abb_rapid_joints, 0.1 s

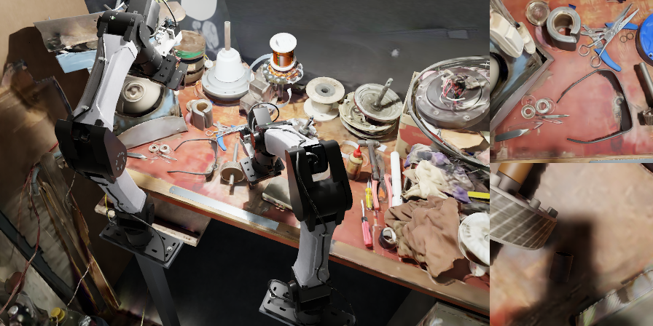R joints 41 98 67 -41 -1 -9, 272 21 74, 19 22 -96, 77 -64 1, 41. L joints 13 76 99 -84 6 12, 276 279 321, 49 2 -87, 0 -100 -2, 92. Camera -400 -253 999, 58 27 -77, 43 -90 0
T_ROB_R: MoveAbsJ [41.3,98.5,66.6,-40.7,-1.1,-9.2], vmax, fine, tool0;
T_ROB_R: g_MoveTo 40.7;
T_ROB_L: MoveAbsJ [13.0,76.1,99.3,-83.6,5.9,12.0], vmax, fine, tool0;
T_ROB_L: g_MoveTo 92.0;

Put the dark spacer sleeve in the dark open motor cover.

T_ROB_R: MoveAbsJ [41.6,99.3,65.6,-36.6,-2.0,-8.1], vmax, fine, tool0;
T_ROB_R: g_MoveTo 41.8;
